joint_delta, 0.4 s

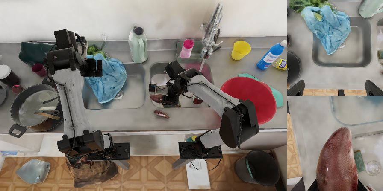R joints 28 82 61 -56 -17 -51, 229 -54 262, 4 35 -93, 99 -16 -1, 44. L joints 13 77 99 -83 6 11, 280 278 457, 50 1 -87, 0 -100 -1, 95. Camera -152 44 1037, 47 1 -89, -2 -100 -2

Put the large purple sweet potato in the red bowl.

R361406475425503489495
